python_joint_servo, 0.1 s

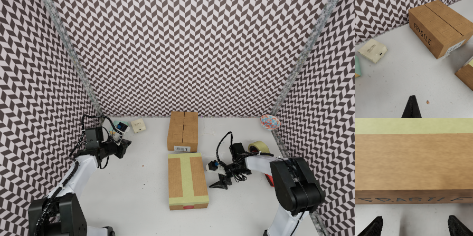R joints 11 105 54 -30 -51 -78, 285 -112 48, -6 78 -62, 100 7 0, 79. L joints 10 81 56 -19 35 30, 392 280 185, 68 -46 -57, -56 -83 -1, 0. Camera -91 28 856, 70 3 -72, 2 -100 -1
right.servo_j([0.197, 1.829, 0.943, -0.515, -0.894, -1.367])
right.gripper.move(0.079)
left.servo_j([0.181, 1.413, 0.982, -0.330, 0.608, 0.523])
left.gripper.move(0.000)

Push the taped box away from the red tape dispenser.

right.servo_j([0.214, 1.828, 0.944, -0.479, -0.896, -1.321])
right.gripper.move(0.080)
left.gripper.move(0.001)
